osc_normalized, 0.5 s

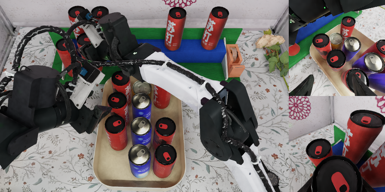R 490 175 179, 56 71 -42, 78 -62 0, 55. L 278 119 200, 57 -54 -62, -69 -72 0, 66. Camera -5 8 700, 52 -1 -86, 0 -100 1

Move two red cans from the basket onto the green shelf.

[-0.021, 0.005, -0.131, -0.027, 0.026, 0.038, 0.70, -0.158, -0.085, -0.174, 0.006, 0.008, -0.111, -0.47]
